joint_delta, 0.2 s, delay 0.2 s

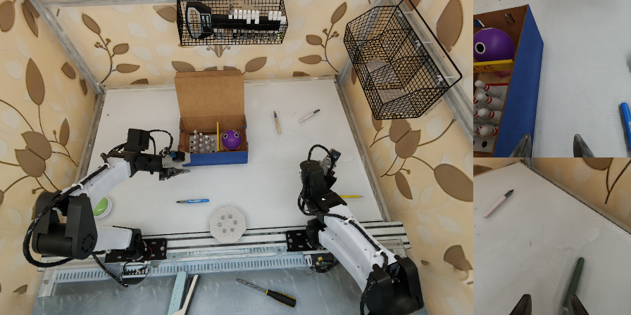R joints 16 38 11 -10 43 33, 238 -357 95, 74 -50 -45, -59 -81 -7, 30. L joints -10 78 42 -27 50 71, 256 127 115, 15 -80 -58, -98 -3 -21, 36. Camera -141 -33 889, 48 -2 -88, -6 -100 -1

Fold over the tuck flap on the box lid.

R417386480527346359501 L473544620507406478503
